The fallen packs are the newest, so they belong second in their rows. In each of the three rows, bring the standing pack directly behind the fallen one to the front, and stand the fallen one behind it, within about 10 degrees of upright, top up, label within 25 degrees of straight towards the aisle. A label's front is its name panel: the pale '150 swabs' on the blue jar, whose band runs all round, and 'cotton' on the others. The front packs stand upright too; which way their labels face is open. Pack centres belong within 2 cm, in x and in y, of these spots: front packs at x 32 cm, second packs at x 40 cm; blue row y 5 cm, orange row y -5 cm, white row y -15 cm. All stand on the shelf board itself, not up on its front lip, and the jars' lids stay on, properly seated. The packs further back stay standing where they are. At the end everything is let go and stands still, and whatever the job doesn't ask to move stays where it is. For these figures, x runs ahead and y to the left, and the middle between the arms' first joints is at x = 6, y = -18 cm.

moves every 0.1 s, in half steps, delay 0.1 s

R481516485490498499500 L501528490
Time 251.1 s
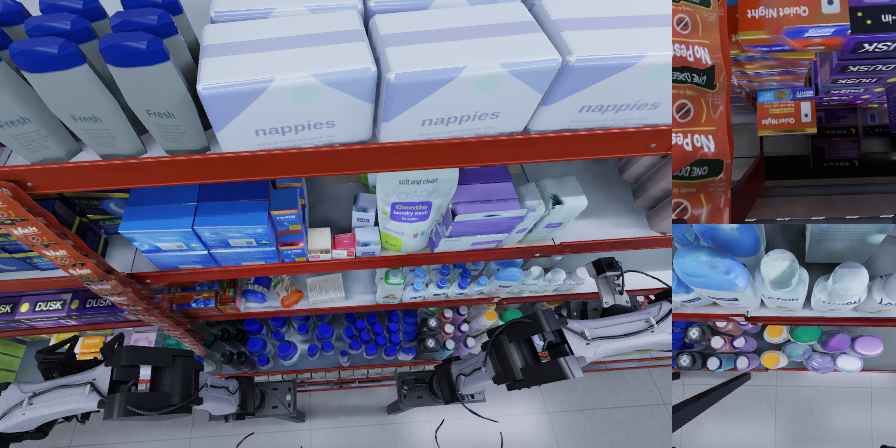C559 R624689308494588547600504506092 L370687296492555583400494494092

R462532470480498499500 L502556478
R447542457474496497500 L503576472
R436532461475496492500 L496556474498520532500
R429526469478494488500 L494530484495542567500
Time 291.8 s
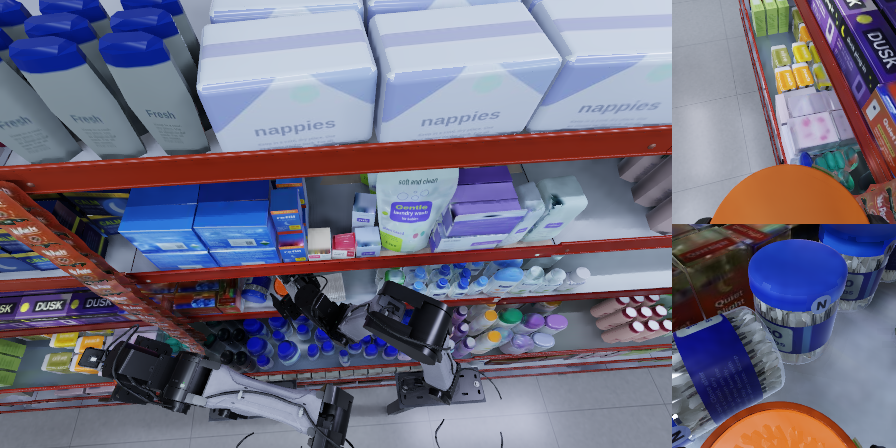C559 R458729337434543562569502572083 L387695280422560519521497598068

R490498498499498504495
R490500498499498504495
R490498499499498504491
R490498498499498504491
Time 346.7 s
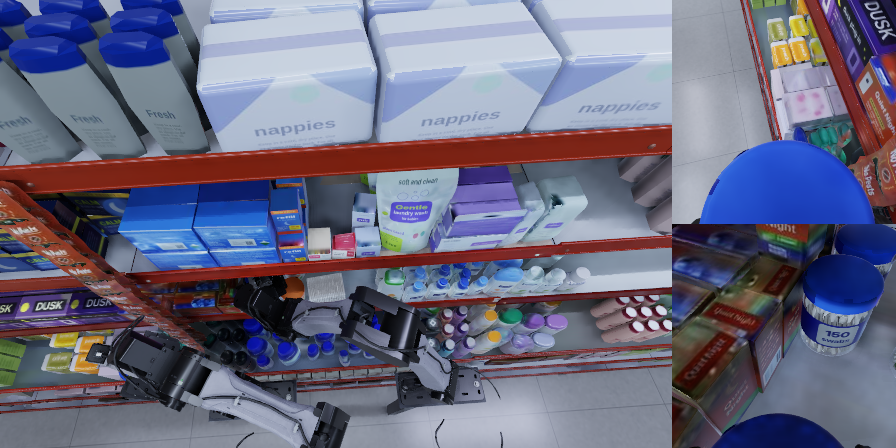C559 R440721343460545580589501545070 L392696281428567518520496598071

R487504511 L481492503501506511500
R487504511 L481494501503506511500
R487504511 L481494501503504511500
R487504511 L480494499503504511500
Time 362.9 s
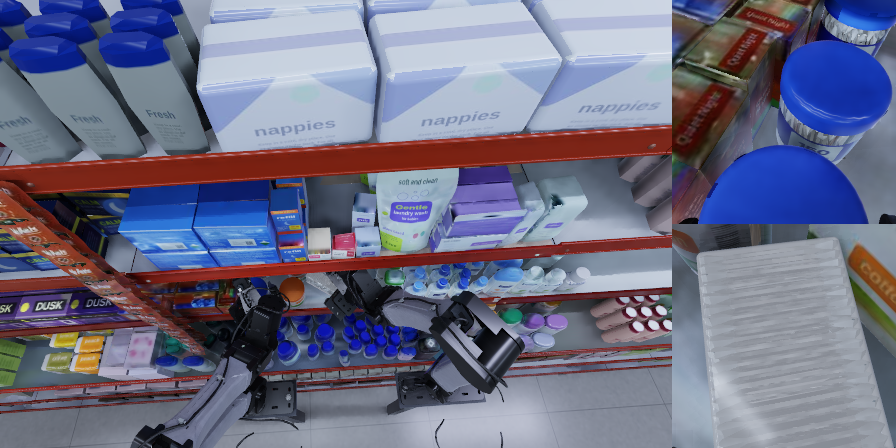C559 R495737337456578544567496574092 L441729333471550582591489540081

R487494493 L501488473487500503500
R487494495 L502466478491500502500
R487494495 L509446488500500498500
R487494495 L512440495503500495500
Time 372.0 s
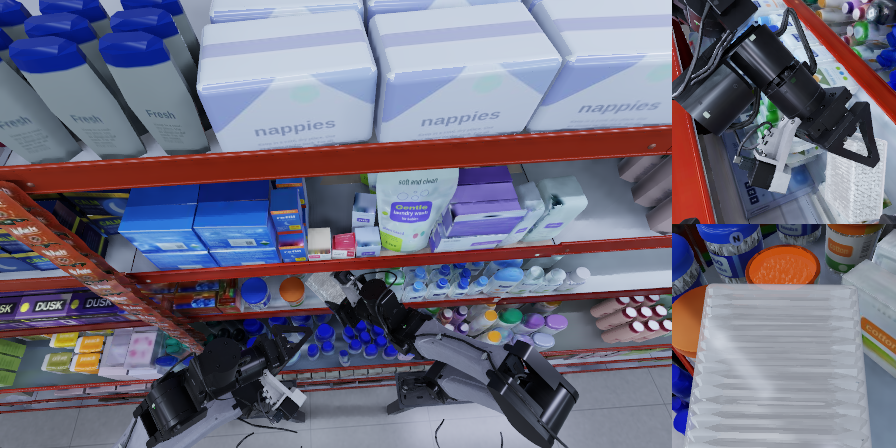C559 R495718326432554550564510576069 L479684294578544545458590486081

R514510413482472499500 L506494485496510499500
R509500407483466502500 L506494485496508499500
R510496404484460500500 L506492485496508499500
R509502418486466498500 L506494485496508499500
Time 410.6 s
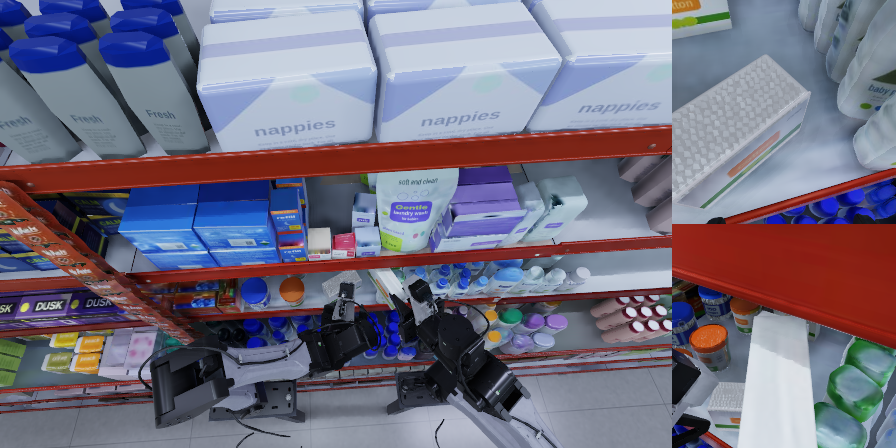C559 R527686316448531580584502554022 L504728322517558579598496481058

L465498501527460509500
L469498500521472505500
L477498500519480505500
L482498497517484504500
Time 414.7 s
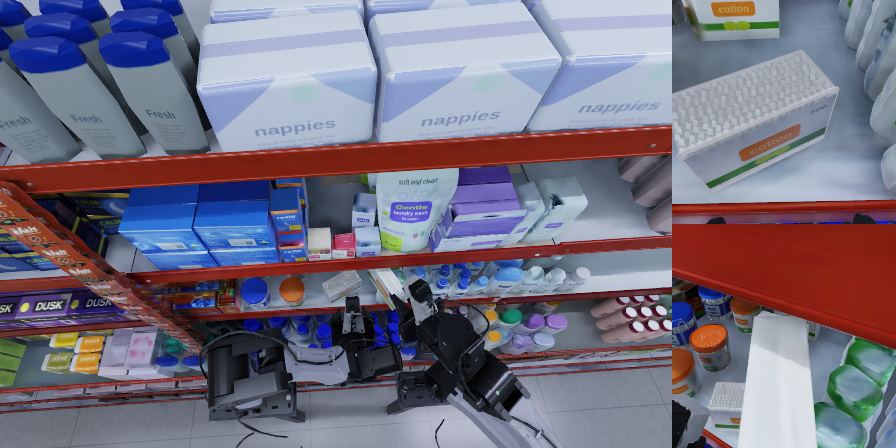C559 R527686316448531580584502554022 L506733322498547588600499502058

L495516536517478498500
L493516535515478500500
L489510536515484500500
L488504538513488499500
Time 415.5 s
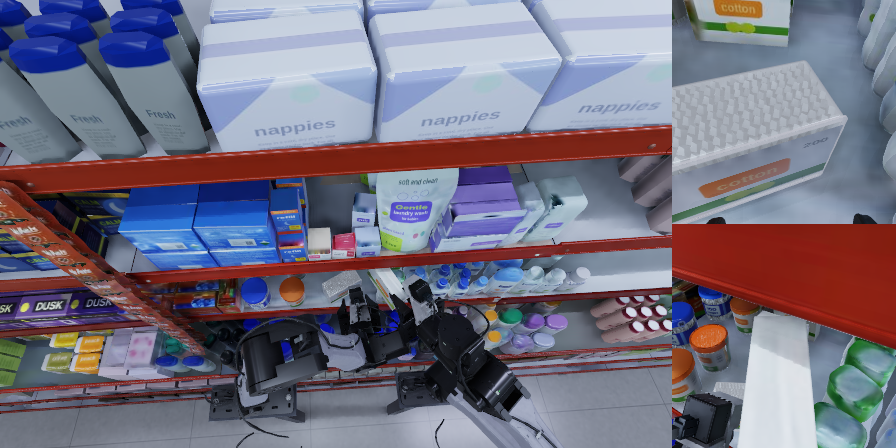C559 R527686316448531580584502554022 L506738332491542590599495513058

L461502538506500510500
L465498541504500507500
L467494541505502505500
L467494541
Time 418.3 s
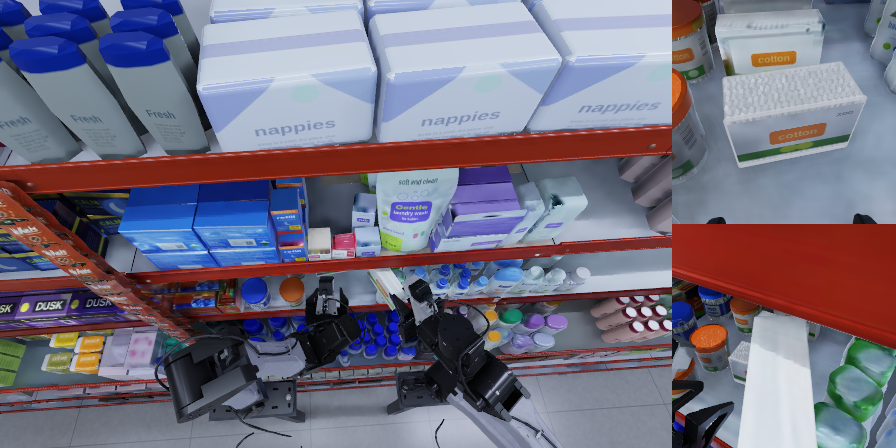C559 R527686316448531580584502553022 L490726332510538592600496491058

L489510487496506509500
L488520489495504511500
L490518489496504509500
L490516491496502507500
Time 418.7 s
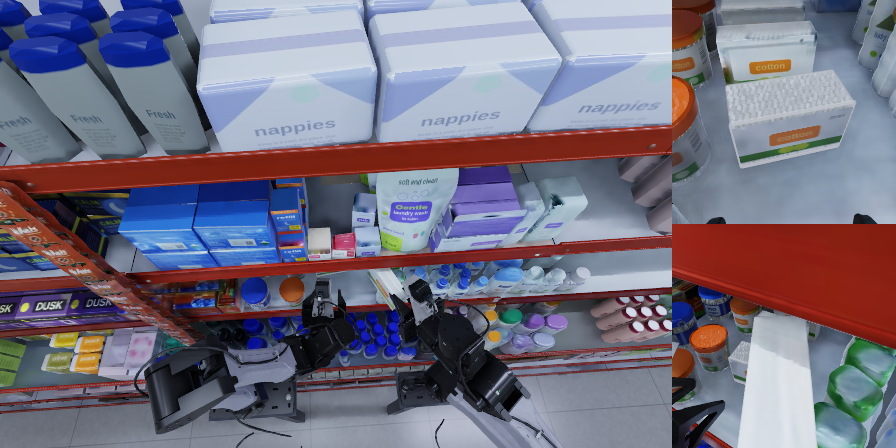C559 R527686316448531580584502553022 L489726332511538592599497490058

L490514491498502508500
L492514492498502508500
L492514492499502506500
L490514491499502506500
L490514491498502508500
L490514491498502508500
L489514493498502508500
L489514493498502508500
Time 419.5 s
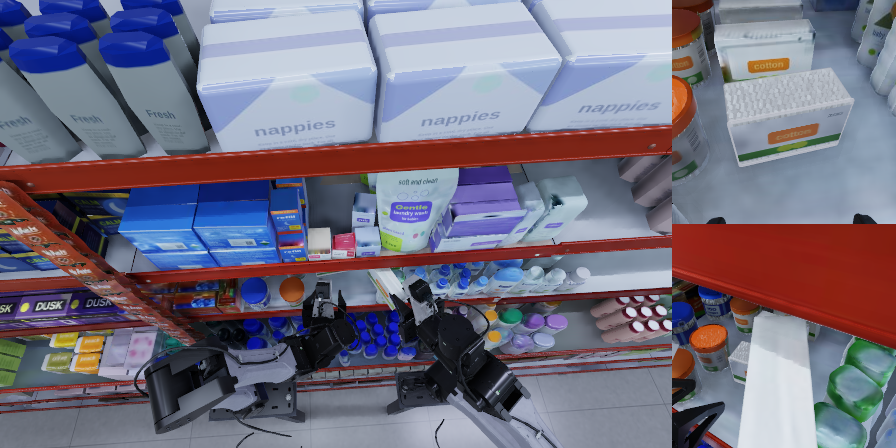C559 R527686316448531580584502553022 L490726331511538592599497489058

L489514493499502506500
L489514493499502506500
L489514493499502506500
L489514493497502505500
L489514493497502505500
L489514493497502505500
L489514493499500506500
L487514493499500506500
L487512493499500506500
L487514493499500506500
L487514493499500506500
L475510477494502507500
L462506461488502507500
L451494457488502505500
L446492459489498503500
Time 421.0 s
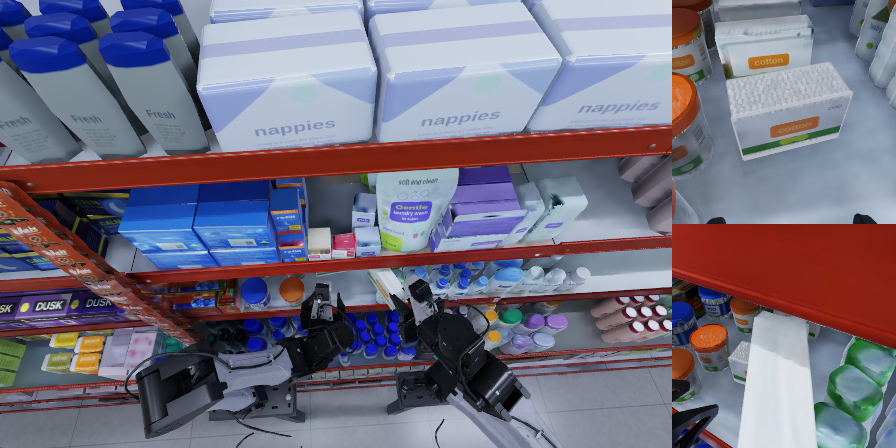C559 R527686316448531580584502553022 L488723328513540591599497487058

R469504507509490498500 L442504467488494507500
R441510512517480496500 L441514471487492511500
R431514518519478497500 L446514476489490512500
R430534517517478492500 L449506481492490508500
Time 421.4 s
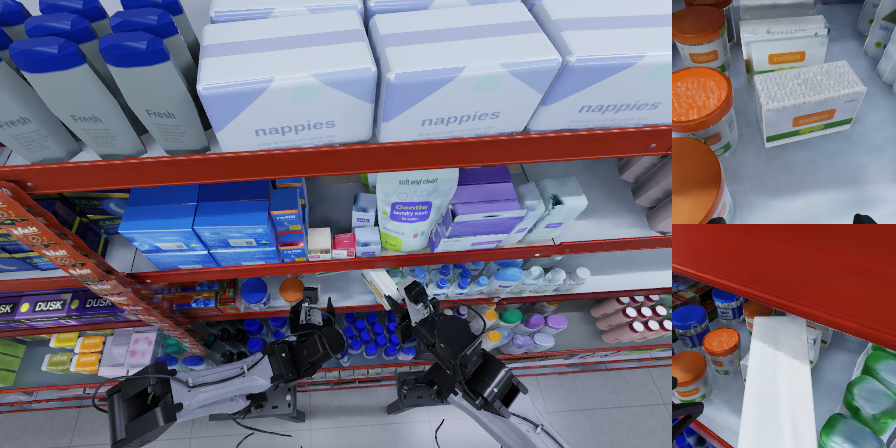C559 R521688316442529576579500561022 L482722324511544589599498489058

R431538513517476492500 L451498483494488507500
R429540504517472492500 L452490488497486505500
R428548500513468491500 L449486489497486505500
R425552495511464490500 L443482488498484508500
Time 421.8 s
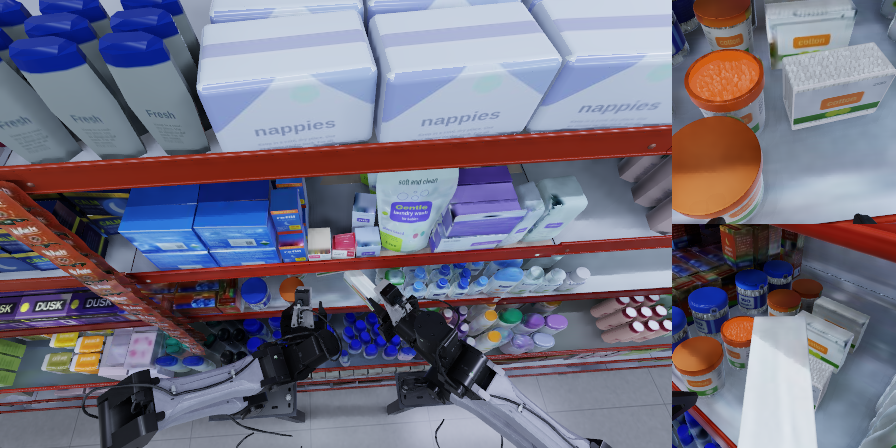C559 R514695317437530571574494567022 L477722322507547588600500492058

R432546493510466494500 L445484490498484508500
R432548493508462494500 L438482486499484510500
R431550497505460497500 L430480484499482510500
R445532496506468500500 L441482487500484508500
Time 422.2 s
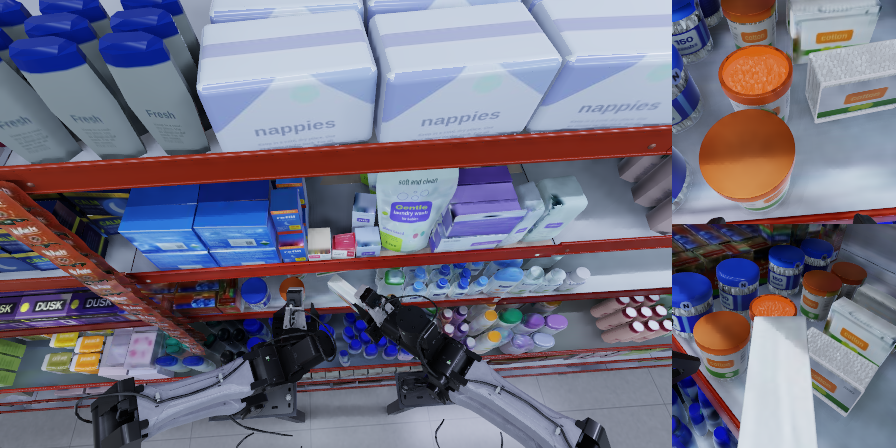C559 R504706317429537559560490579022 L470719319502550587600502496058

R452530510501472502500 L438480484500486508500
R455522522499476506500 L433480479499486510500
R452520543494480509500 L436472477504490501500
R450522551492482508500 L441460479508492494500
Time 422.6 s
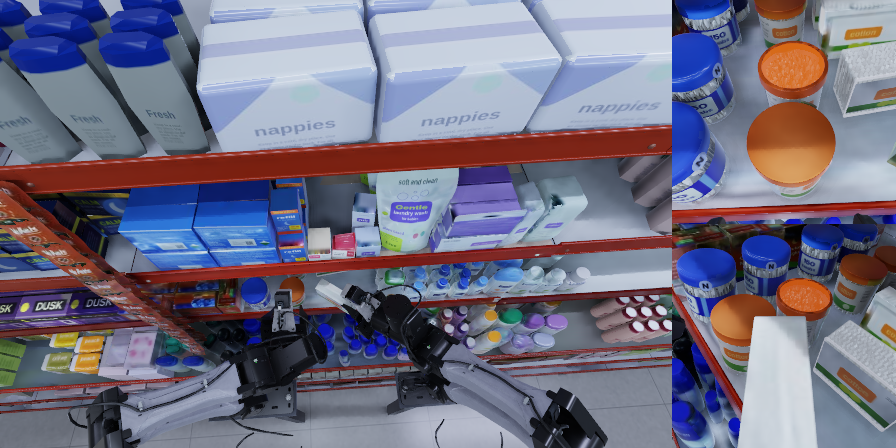C559 R499717321426546550554495584022 L464716317498552586600502500058

R448498559497486514500 L456472485509494496500
R446478565505488520500 L469484492506494501500
R456480553508490518500 L476496496504494507500
R468496535509492513500 L482494499505494505500
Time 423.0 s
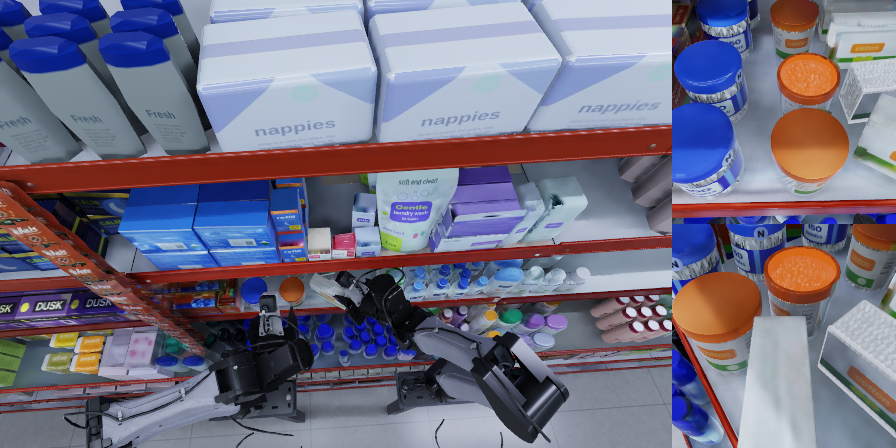C559 R494722331425549545552502585022 L460713315501550587600498500058

R479506519508494510500 L484492500505494503500
R484510513508494508500 L485492502506494501500
R489510510506494508500 L485492502506494501500
R493512504505494505500 L487490503506494501500
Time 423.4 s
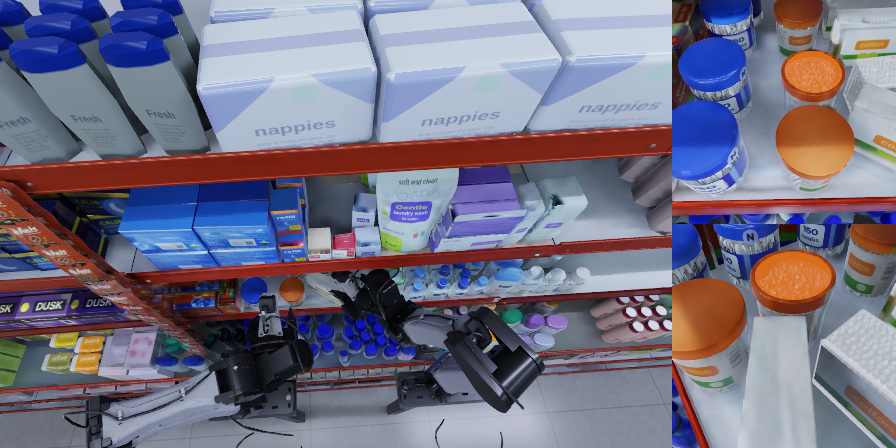C559 R492725333424547545552502585022 L460714315500550586600499501058

R498520500503494503500 L487490503506494501500
R500530494500494500500 L487490503506494501500
R502526492 L487490503506494501500
R502518490 L487490503506494501500
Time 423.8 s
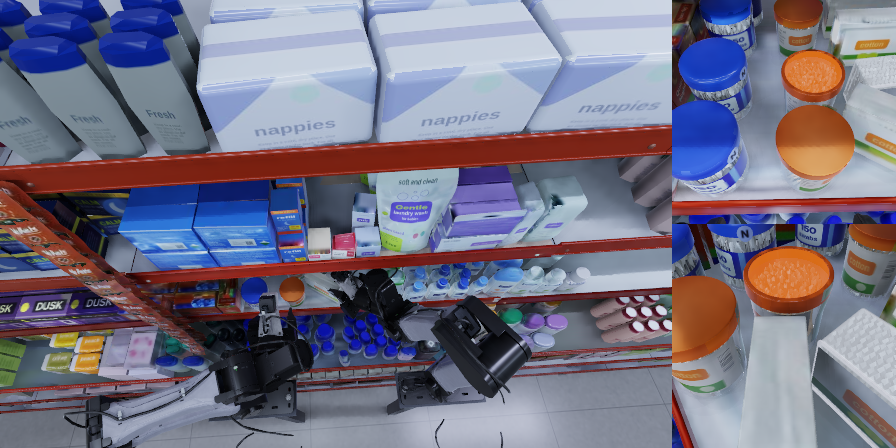C559 R491728335424547545552502585022 L460713315500550587600499501058

R505514489 L489492501506496501500
R505514487 L491494502
R505516487498494500540 L494496500
R505516487498494500540 L496498499
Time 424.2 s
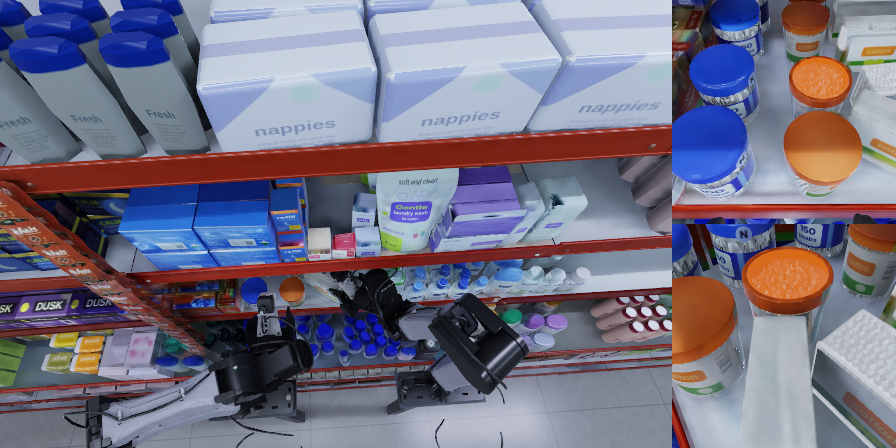C559 R491727335424546545552502585031 L459713315498548587600500502058

R506518485498494500536
R508522485497496497515
R508524484495496497508
R508526484495496497500
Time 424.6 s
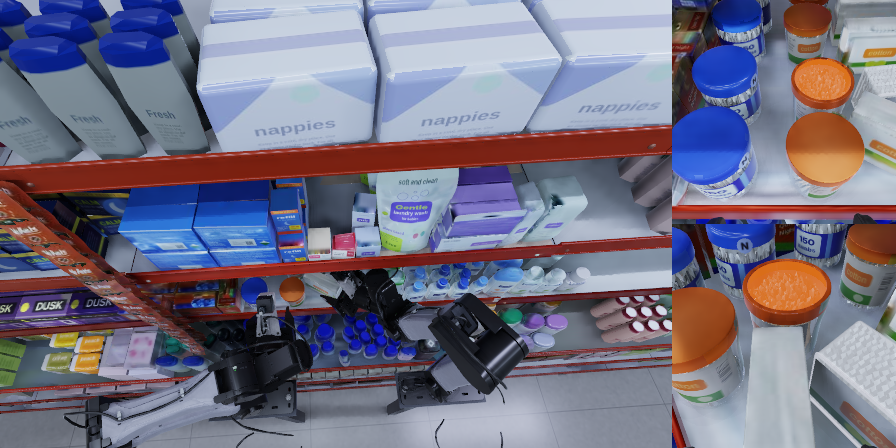C559 R490726335423544546552501585076 L458712315498548588600500503058

R509526482495496497500
R511528482495496497500
R514514479496494501500
R517500473497494505500
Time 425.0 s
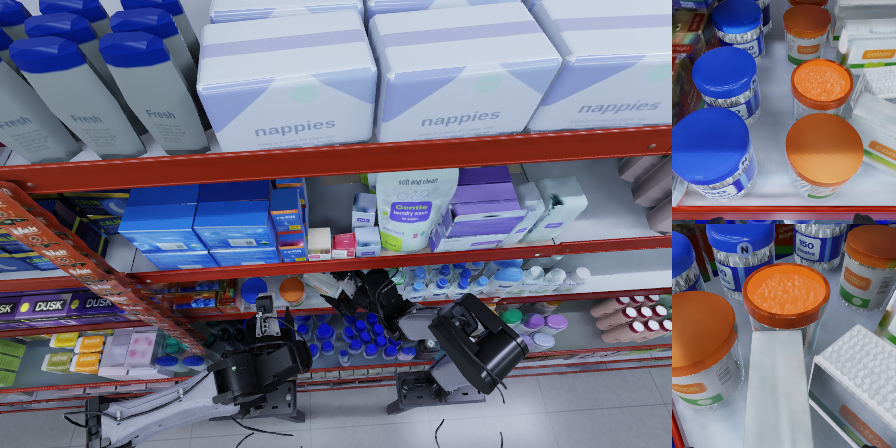C559 R490725335423543546552501586076 L458712315498548588600499503058

R520484470499494510500
R518468471503494513500
R517460475504494516500
R518462480504496516500
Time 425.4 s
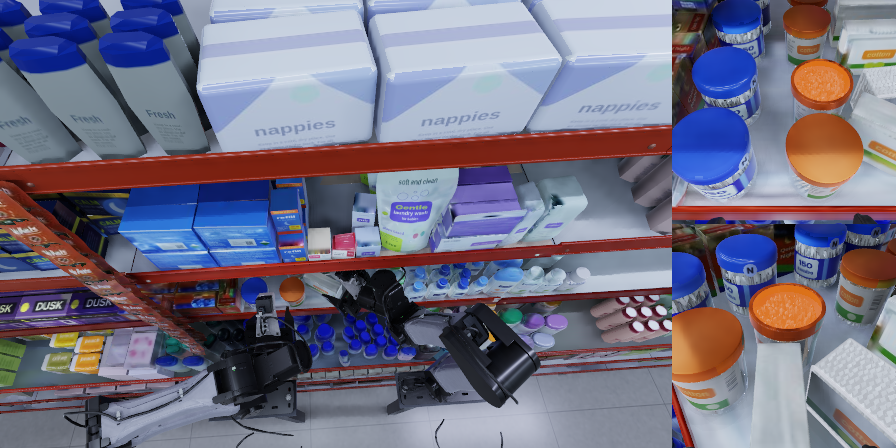C559 R492719334420535548551500586076 L458712315498548588600499503058

R516486479499496510500
R510506478495496505500
R516524469488510497500
R526530461485524494500
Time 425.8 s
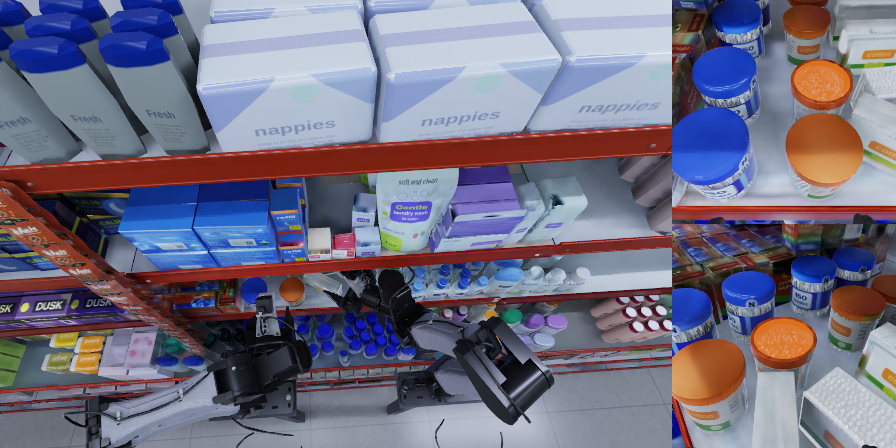C559 R493714334418530549552500586076 L458712315498548588600499503058

R527526451485528492500
R525534451484528490500
R527550468483524485500
R527556476483518485500
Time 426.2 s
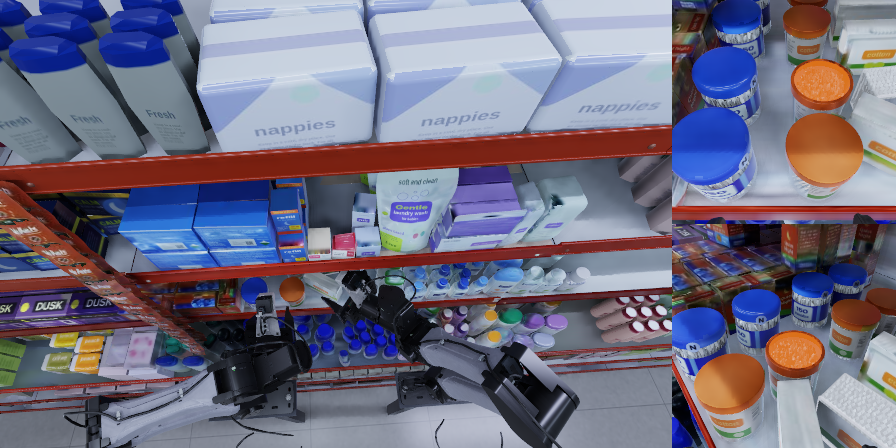C559 R493708326421525556558500581076 L458712315498548588600499503058

R524556479483514485500
R517546473486508488500
R511540472488504491500
R512542476488504491500
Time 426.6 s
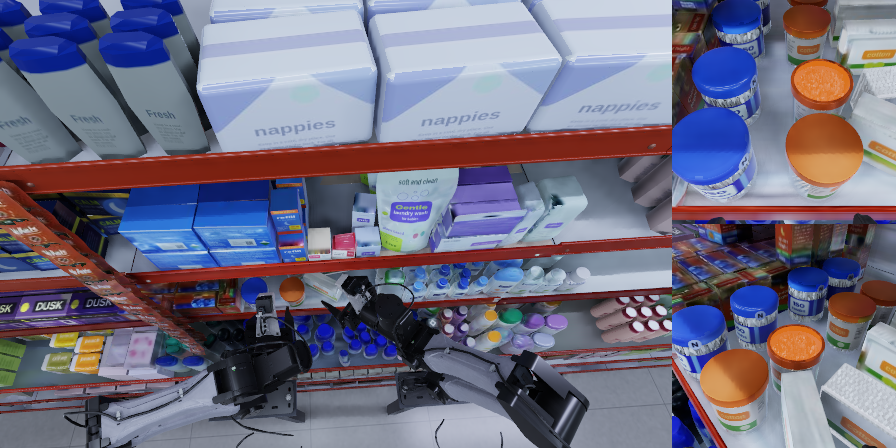C559 R493708324423526558561501579076 L458712315498548588600499503058

R512544476488502489500
R512544476490502489500
R512542476490502489500
R513546481490502489500
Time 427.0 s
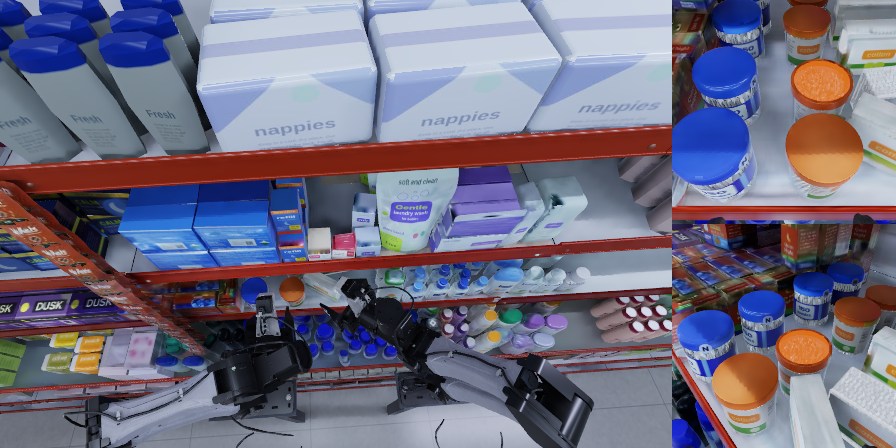C559 R492707322423526558560501580076 L458712315498548588600499503058

R514548485490502489500
R515550489489504487500
R515548489490502489500
R513546489490502489500
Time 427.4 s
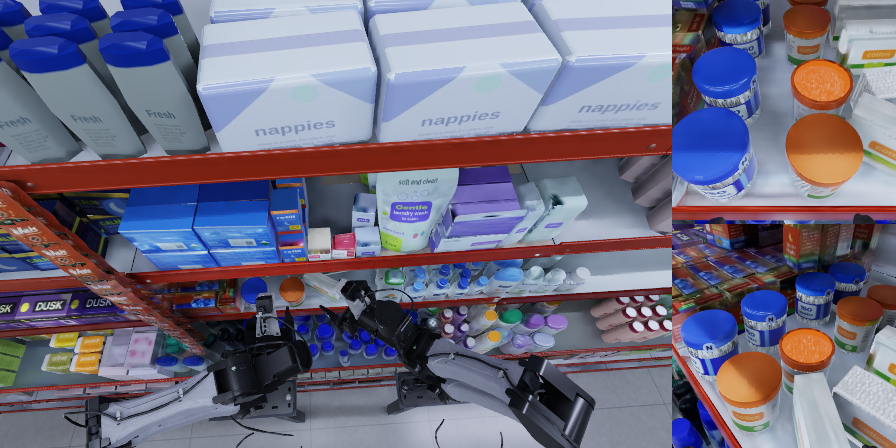C559 R492707322423526558561501580076 L458712315498548588600499503058

R513544489490502489500
R513544489490502489500
R513544489490502489500
R513544489490502489500
R513544489490502489500
R513540491492502490500
R509526496494500492500
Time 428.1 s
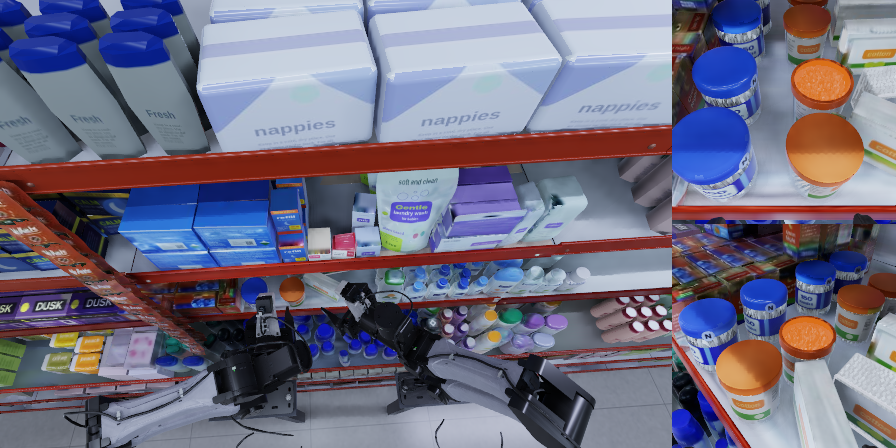C559 R493711321424529558561502579076 L458712315498548588600500503058

R504512499
R502504499
hold
hold
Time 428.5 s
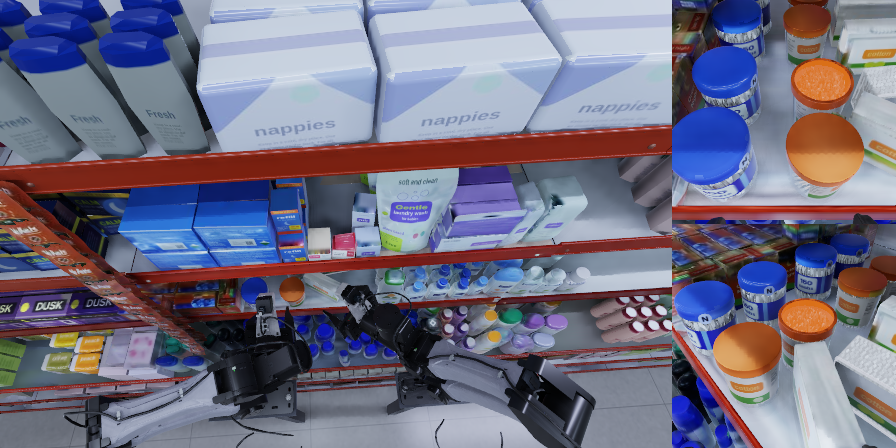C559 R494713320425532558561502579076 L458712315498548588600500503058

hold
hold
hold
hold
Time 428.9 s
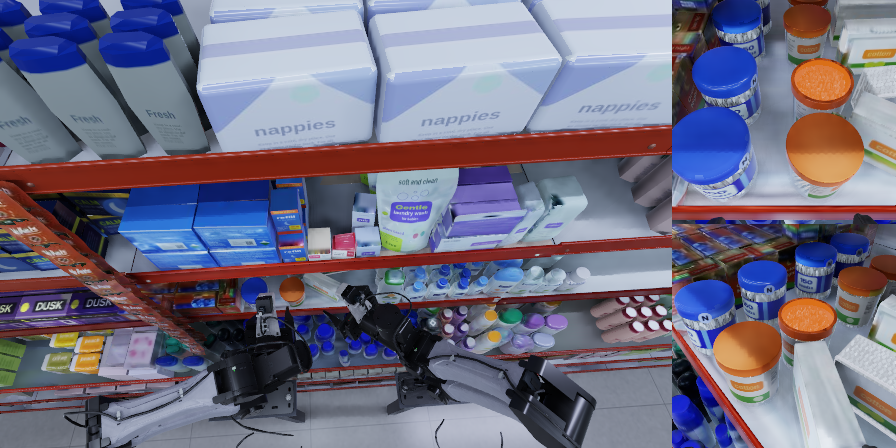C559 R494713320425533558561502579076 L458712315498548588600500503058

hold
R487502509501490502500
R477506519502482500500
R475516535500482498496
R471510542502480499500
R467494549508482502495
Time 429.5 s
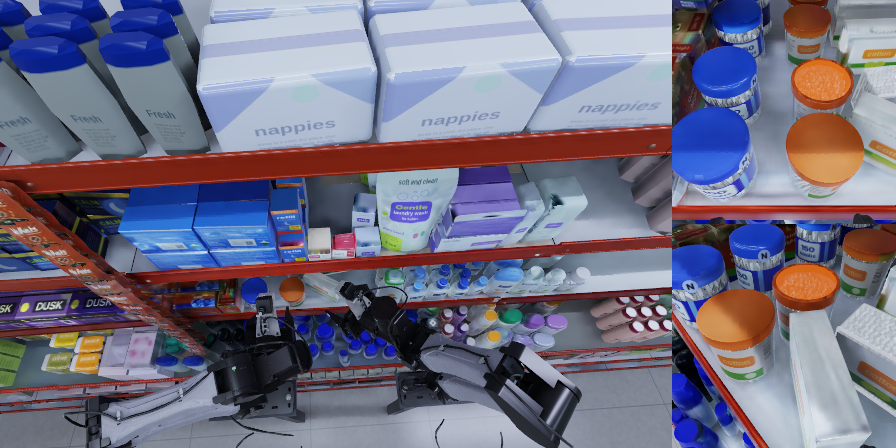C559 R495723324426544552559505580073 L458712315498548588600500503058

R466486553511482505500
R469492548510486501500
R474500545509488498500
R475500535509490498500
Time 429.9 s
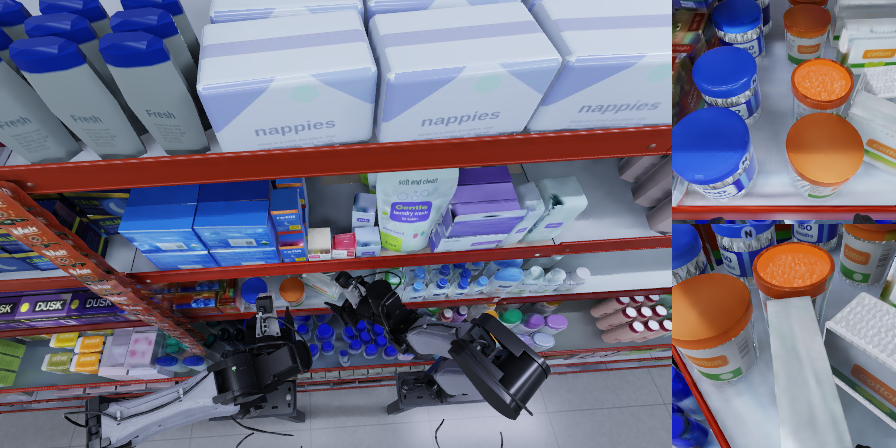C559 R493726330426547548557505582070 L458712315498548588600500503058

R476504529507492498500
R478504523507494498500
R476504521507494498500
R474504520505494497500
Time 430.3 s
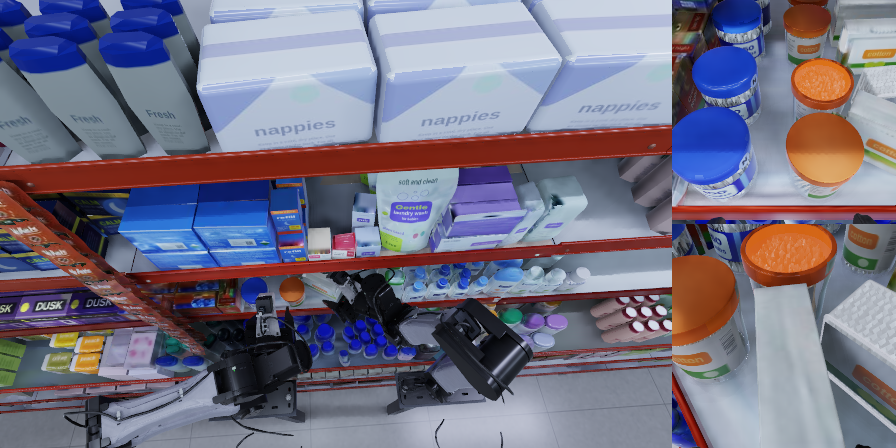C559 R492730332427551546556505583070 L458712315498548588600500503058

R474504520505494497500
R477498517507494498500
R482496512506496500500
R487496509506496500495
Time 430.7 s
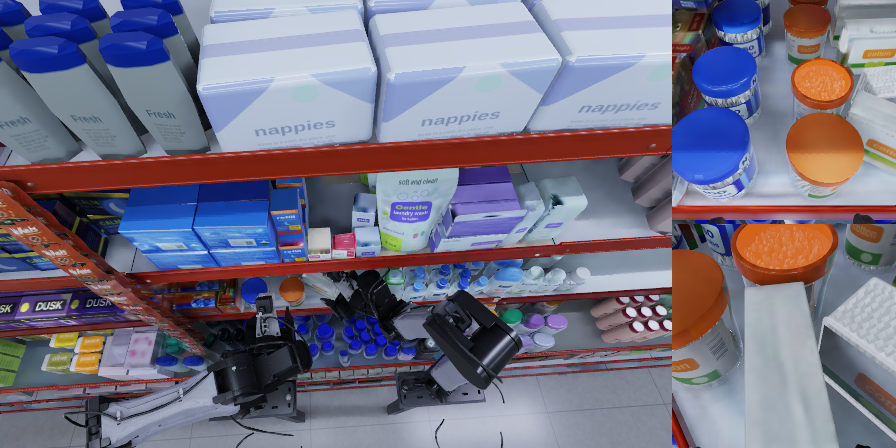C559 R490732334428553545556505583070 L458712315498548588600500503058

R487494509506496500495
R487496509506496500493
R487496509506496500493
R487494509506496500493
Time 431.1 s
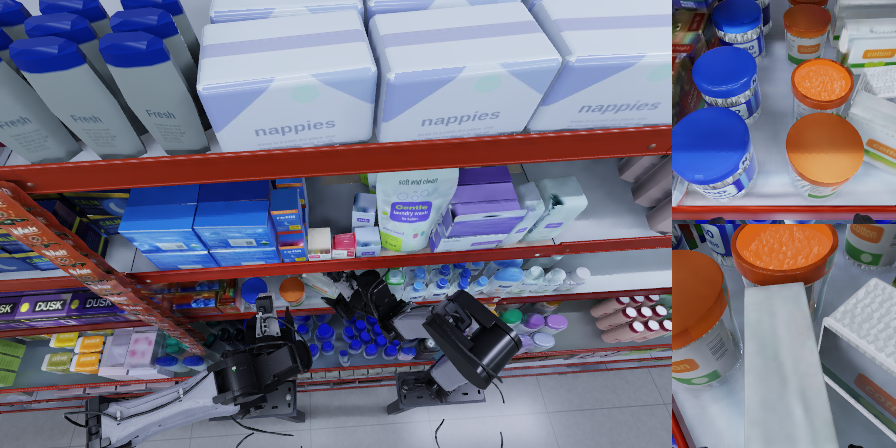C559 R490732334428553545556505583060 L458712315498548588600500503058

R487494509508496500493
R487494509508496500493
R487494509508496500493
R487494509508496500493
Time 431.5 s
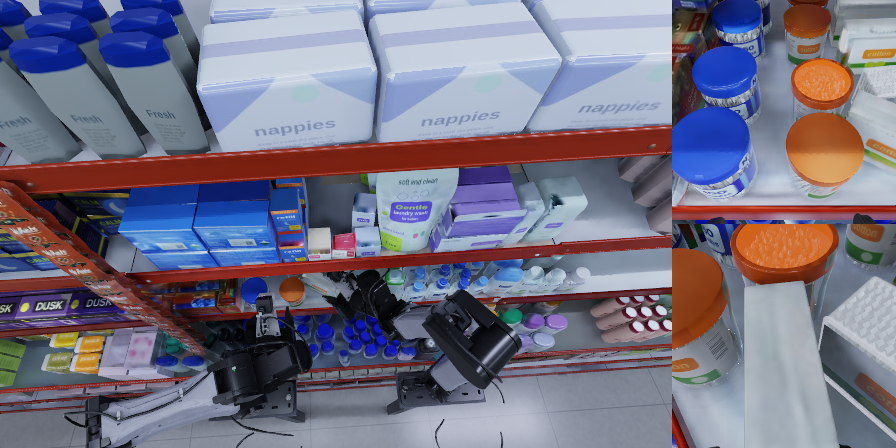C559 R490732334428553545556505583050 L458712315498548588600500503058

R487494509508496500493
R487490509508496502493
R488486507507498504493
R491488504505498503493
